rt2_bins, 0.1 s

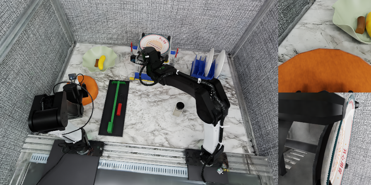R 485 -9 212, 93 -1 -37, 37 -1 93, 5. L 332 404 74, 87 26 -42, 29 -96 -1, 50. Camera -161 22 871, 51 3 -86, 9 -100 1

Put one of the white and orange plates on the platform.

0 128 128 128 129 128 128 155 128 128 128 128 128 128 121
